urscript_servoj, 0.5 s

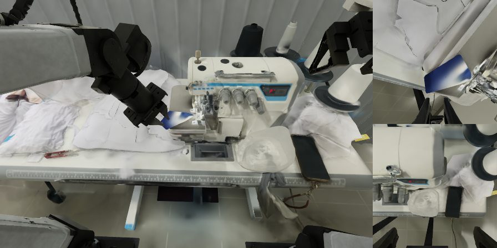R joints -12 77 99 -84 -6 -11, 274 -269 307, 47 1 -88, 1 -100 -1, 93. L joints -18 83 66 -52 17 -65, 292 81 145, 23 -38 -90, 63 -64 44, 19. Camera -9 4 468, 66 3 -75, 3 -100 -2
servoj([-0.2052, 1.3363, 1.7195, -1.4718, -0.1088, -0.1931]) # right
rq_move(0) # right
servoj([-0.3190, 1.4535, 1.1519, -0.9089, 0.2941, -1.1275]) # left
rq_move(202) # left

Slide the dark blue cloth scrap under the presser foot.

servoj([-0.3429, 1.2930, 0.8837, -0.4395, 0.2603, -1.1761]) # left
rq_move(255) # left
